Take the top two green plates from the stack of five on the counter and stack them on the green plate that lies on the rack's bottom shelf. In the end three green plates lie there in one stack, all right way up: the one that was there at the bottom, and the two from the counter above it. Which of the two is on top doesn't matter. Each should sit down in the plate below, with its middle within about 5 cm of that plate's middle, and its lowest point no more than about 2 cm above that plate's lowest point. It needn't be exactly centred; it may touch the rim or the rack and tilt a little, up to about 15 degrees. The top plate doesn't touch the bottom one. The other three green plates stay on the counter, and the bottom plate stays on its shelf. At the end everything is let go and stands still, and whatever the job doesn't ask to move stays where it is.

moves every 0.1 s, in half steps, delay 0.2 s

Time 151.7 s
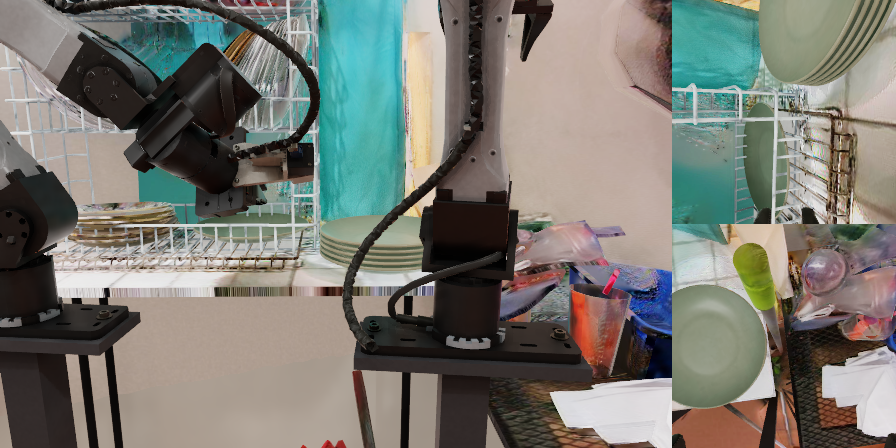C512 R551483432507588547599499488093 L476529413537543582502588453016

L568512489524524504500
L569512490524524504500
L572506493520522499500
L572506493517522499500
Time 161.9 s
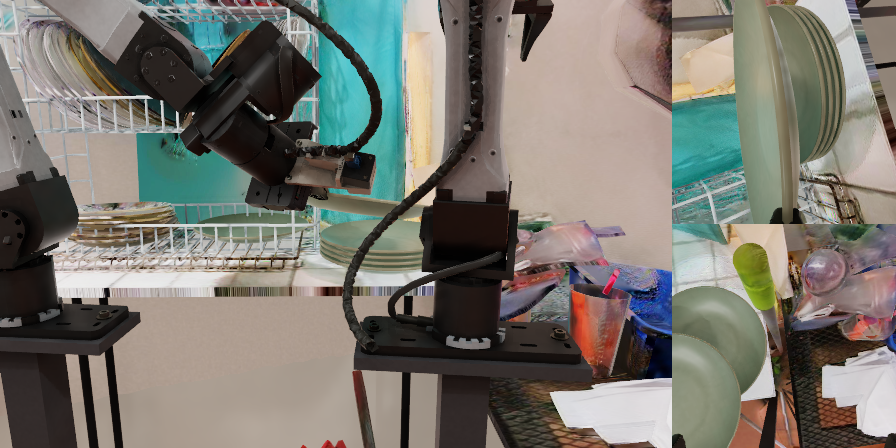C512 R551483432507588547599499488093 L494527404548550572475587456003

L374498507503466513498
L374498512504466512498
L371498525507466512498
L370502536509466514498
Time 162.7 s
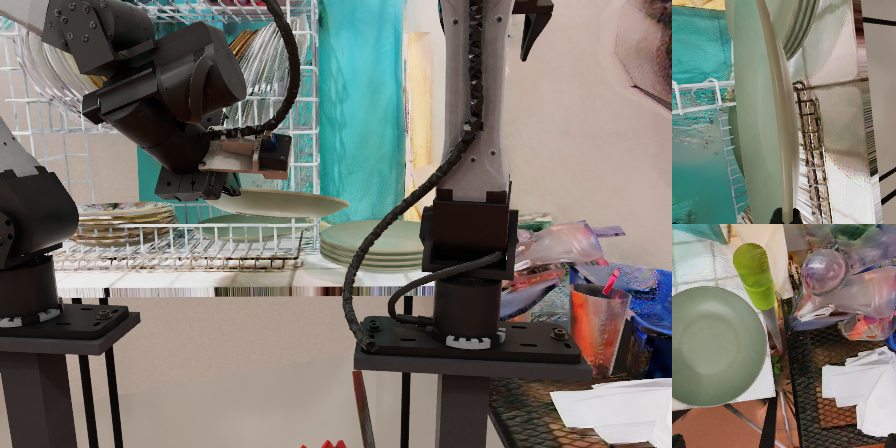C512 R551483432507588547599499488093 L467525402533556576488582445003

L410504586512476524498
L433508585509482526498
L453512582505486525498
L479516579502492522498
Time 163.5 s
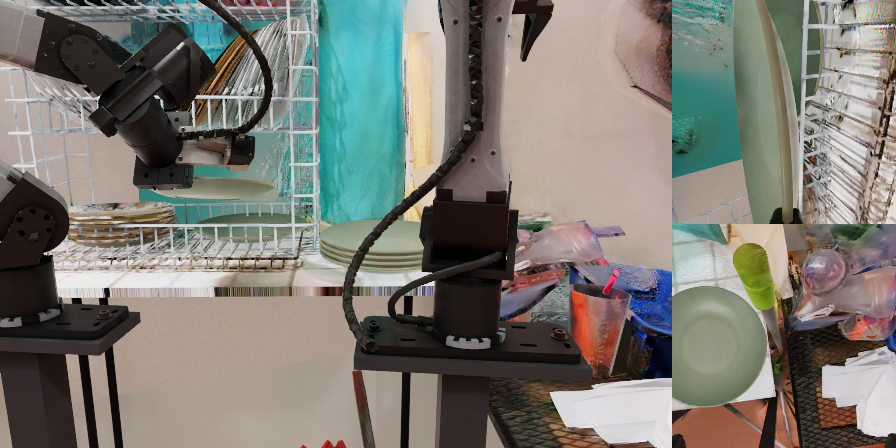C512 R551483432507588547599499488093 L447525429504552585501585448003

L532516572504494499498
L533516566509496495498
L534512558512498493498
L534512552513498494498
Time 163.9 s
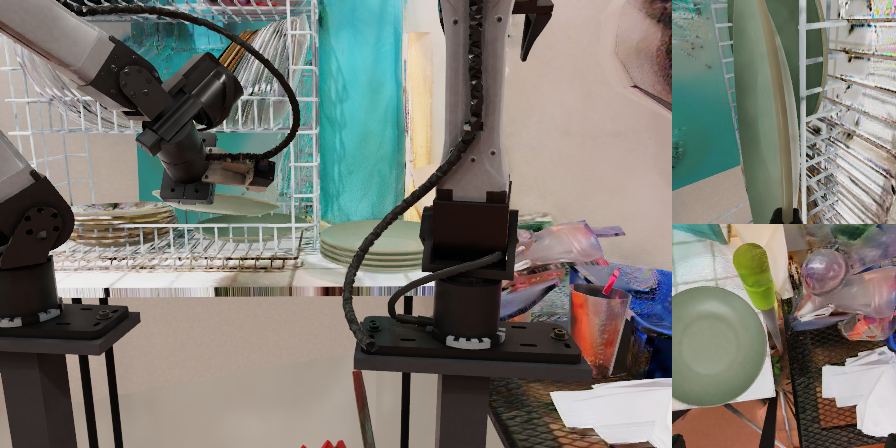C512 R551483432507588547599499488093 L450532440497554584497584445003

L524512540509498495498
L516514533507498497498
L510514528507496497498
L508518522506496501498
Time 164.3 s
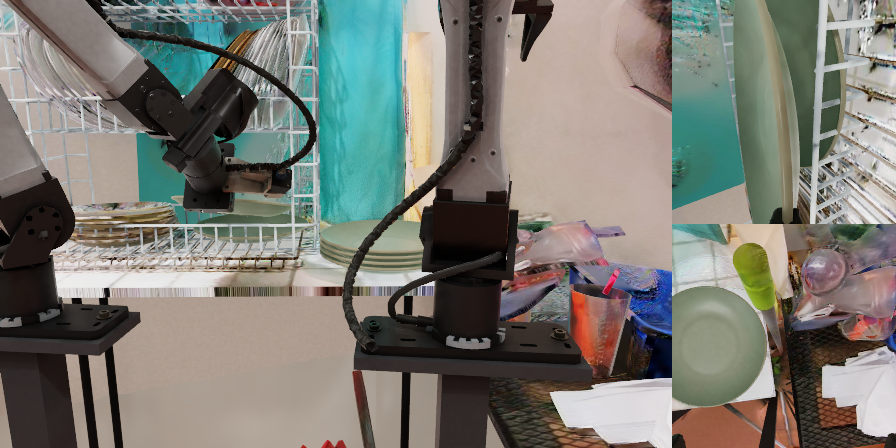C512 R551483432507588547599499488093 L455535446498551586499586449003

L502520519
L499520514503496503498
L497520515
L496522514503496503498
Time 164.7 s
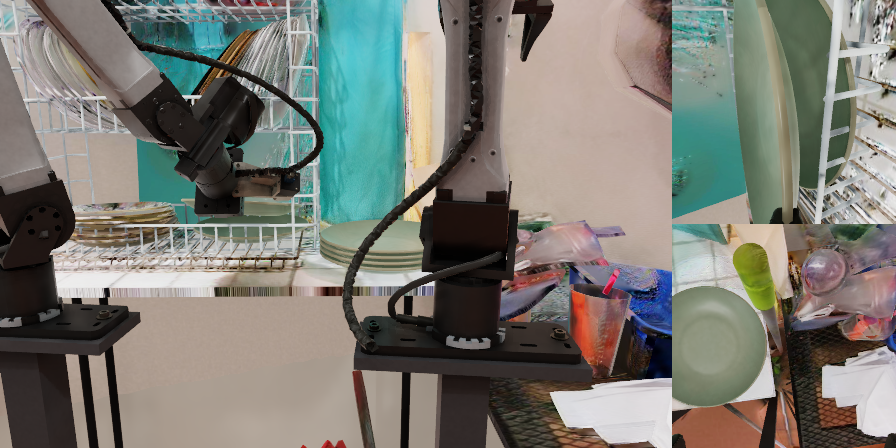C512 R551483432507588547599499488093 L458537449500548588500588452003

L492522512501496504498
L489516509501496504498
L485514504499496506498
L483516501498496507498
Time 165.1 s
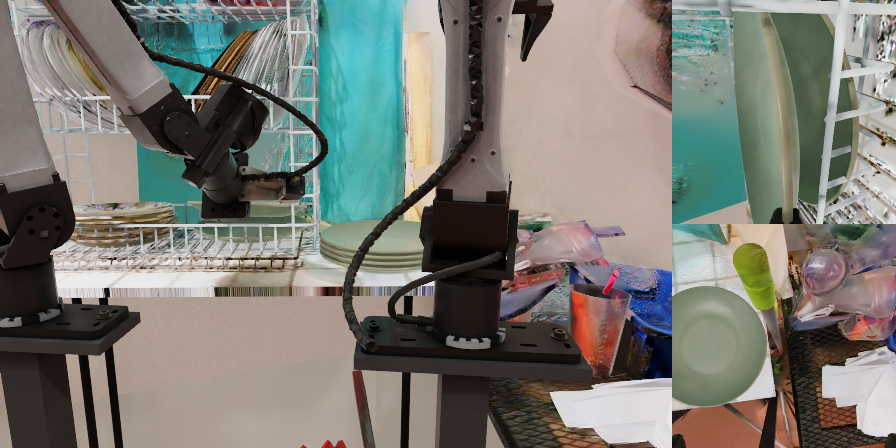C512 R551483432507588547599499488093 L460538451501546589501589454003

L482520499496496508498
L482520499496494508498
L483520498496496508498
L487512500498496504498
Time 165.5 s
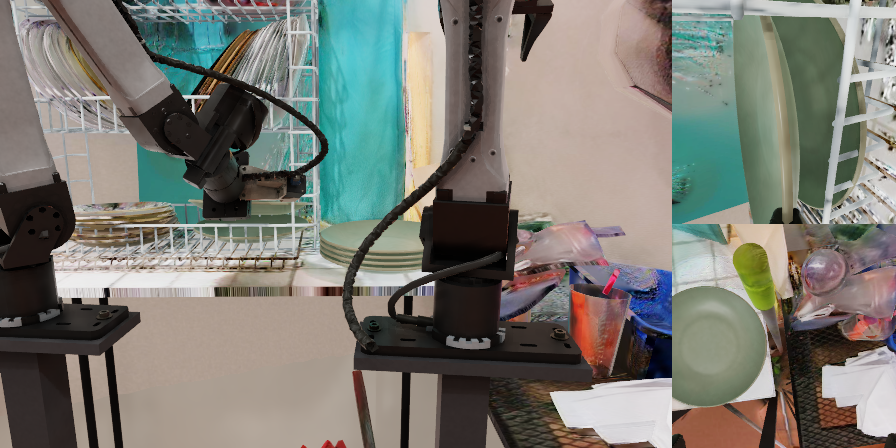C512 R551483432507588547599499488093 L460538451500545589501589455003

L492504499
L496500501
hold
hold
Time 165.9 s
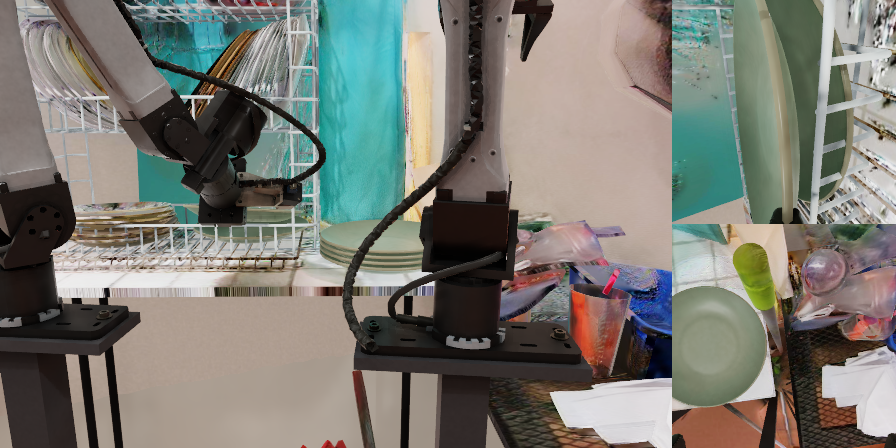C512 R551483432507588547599499488093 L458540451498547588500588453003

hold
hold
L507504505
L512508508
L515508509
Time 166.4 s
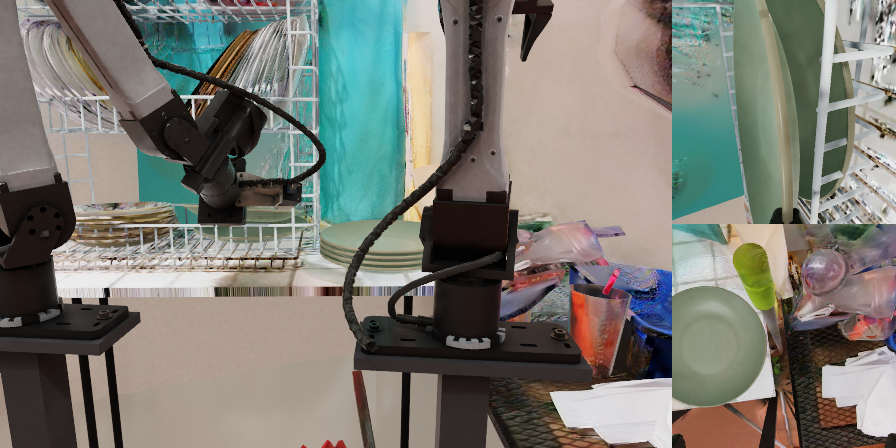C512 R551483432507588547599499488093 L458540451497547588500589453003

L516504510
L520498512506500495498
L521494514506500495498
L519496511506500495498
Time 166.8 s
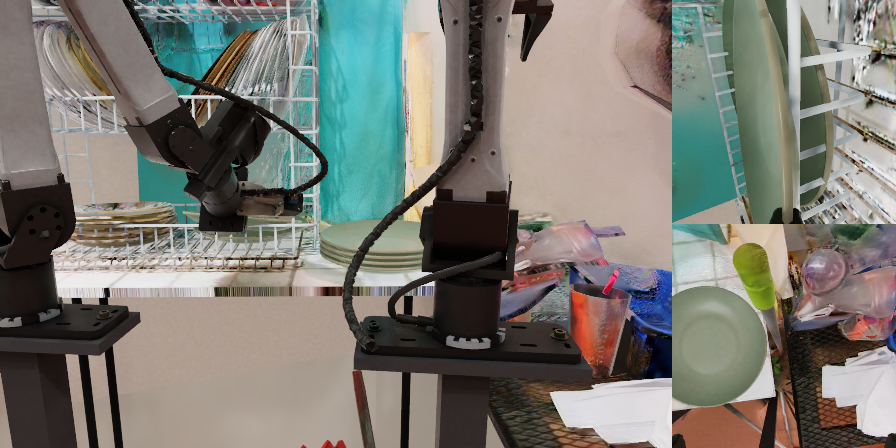C512 R551483432507588547599499488093 L458544452496548588498588452003

L515498509503500495498
L513496507
L514496504
L514494504
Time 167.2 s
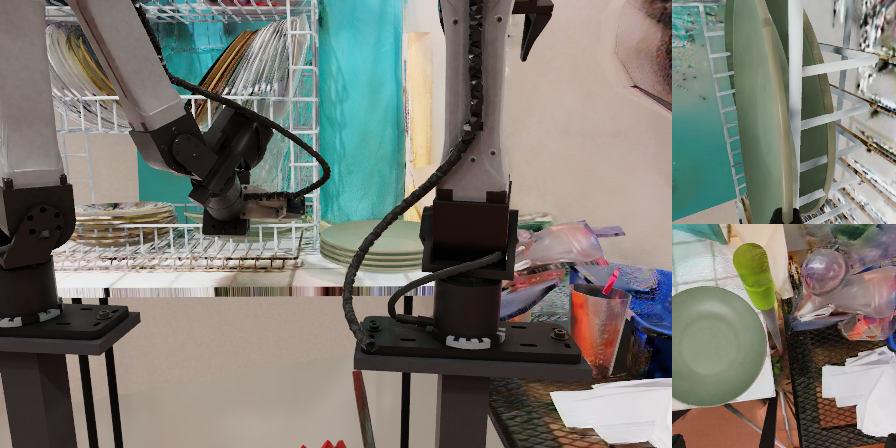C512 R551483432507588547599499488093 L458545453495546589499589454003

L514494504
L514494504
L514494504
L513494503
L510494502
L508496501
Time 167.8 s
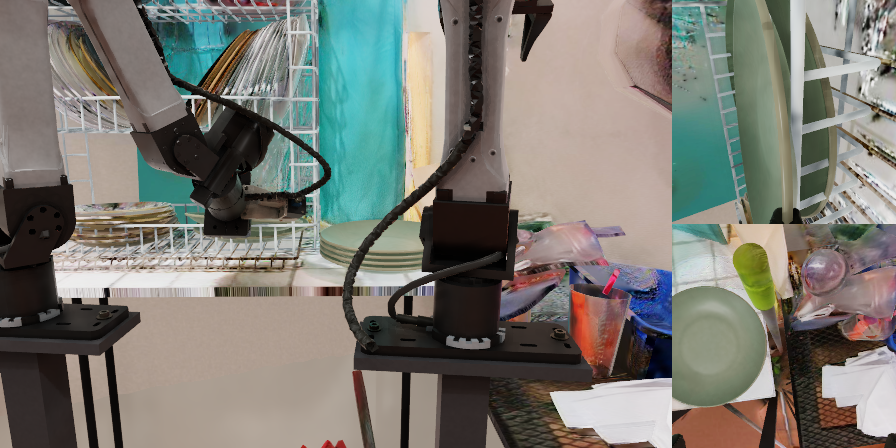C512 R551483432507588547599499488093 L459544453495546589499589454003

L507500499
L504500499
hold
hold
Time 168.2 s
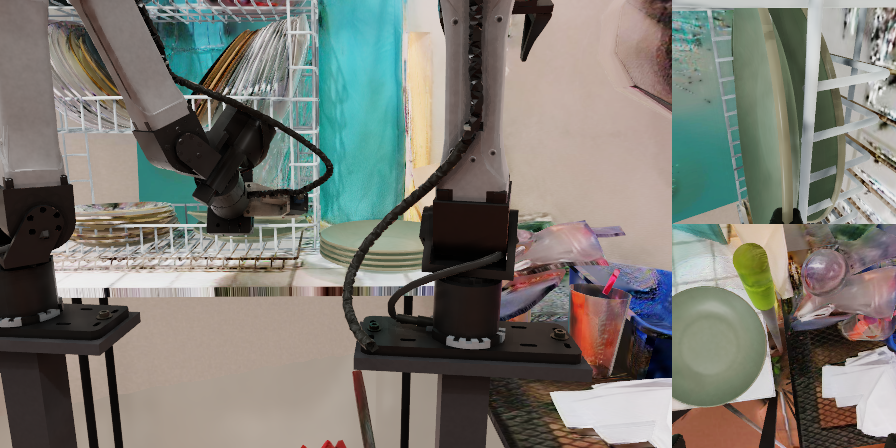C512 R551483432507588547599499488093 L460544454496545589501589455003

hold
L500504497500502500514
L500506497500500500513
L500502487500500500510
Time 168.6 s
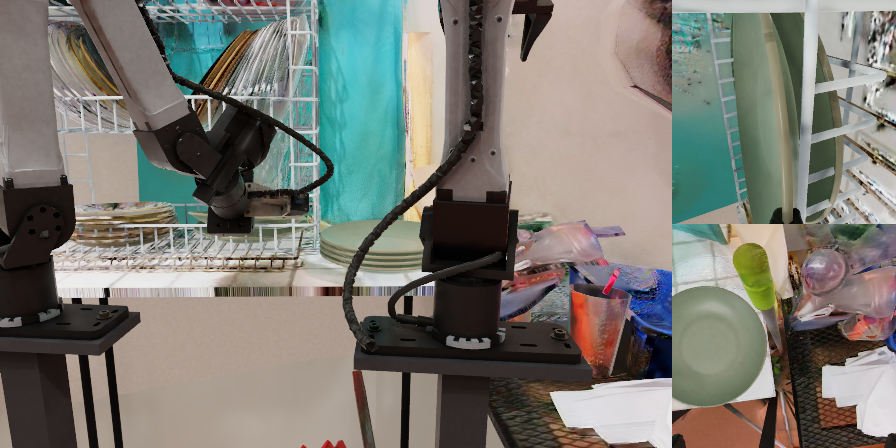C512 R551483432507588547599499488093 L460544453496546589500589454004

L498500476
L496492460
L488486448
L503480441498506507500
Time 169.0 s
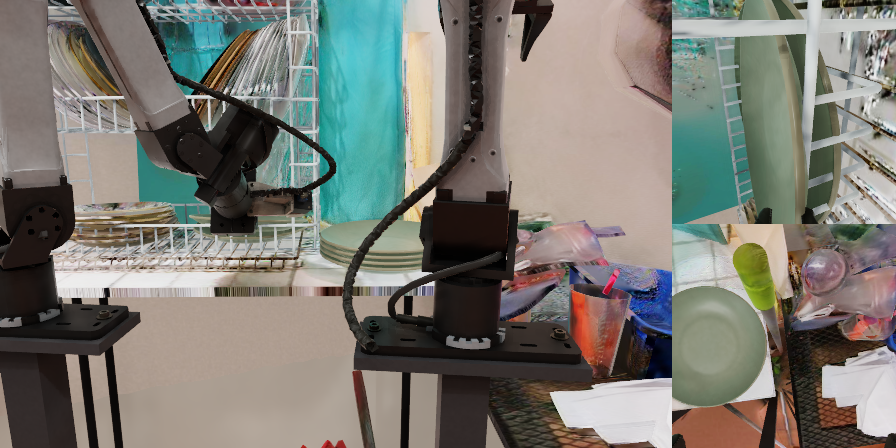C512 R551483432507588547599499488093 L462543452498545589502589455015

L514482437496516511500
L510494448494516512500
L514502445497518513500
L522508438499520514500
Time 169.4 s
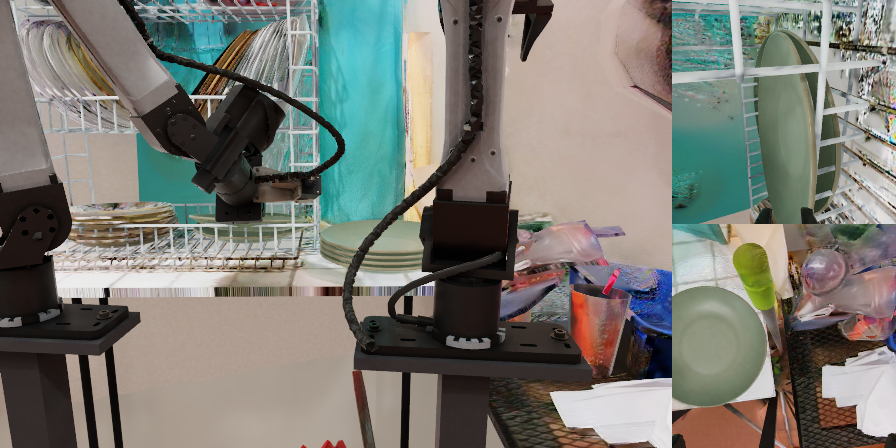C512 R551483432507588547599499488093 L468536444506542590502591458015

L530512429500524513500
L529518428502524512500
L525522429505524509500
L523528427508524509500
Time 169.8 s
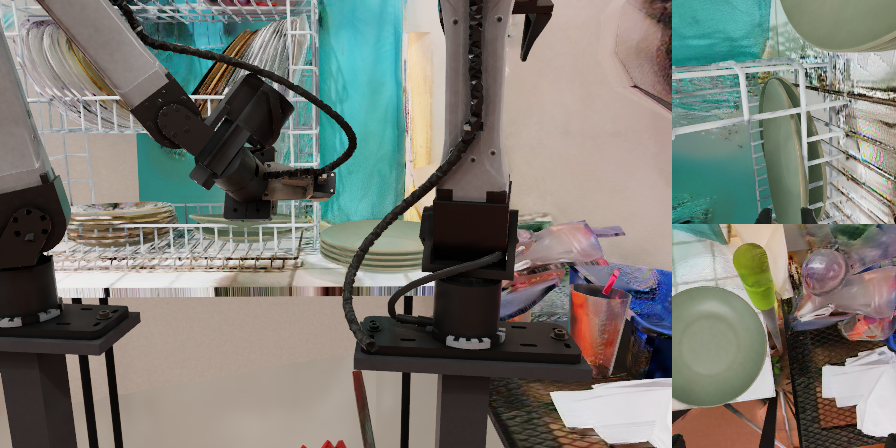C512 R551483432507588547599499488093 L476534435519541589495591459015

L508526452506516508500
L513528456508516507500
L521532452508520507500
L529536440509526508500
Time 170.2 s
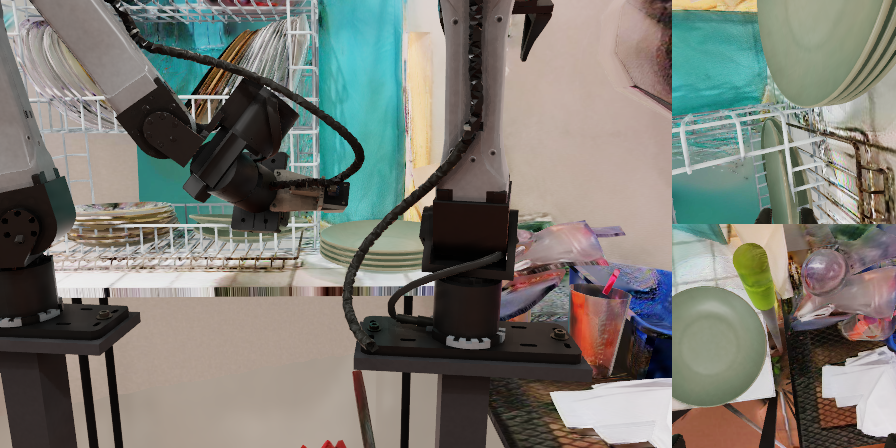C512 R551483432507588547599499488093 L484534424532538587490592463015

L536536440511530507500
L535532451512528506500
L531532462511526504500
L523524471511520504500
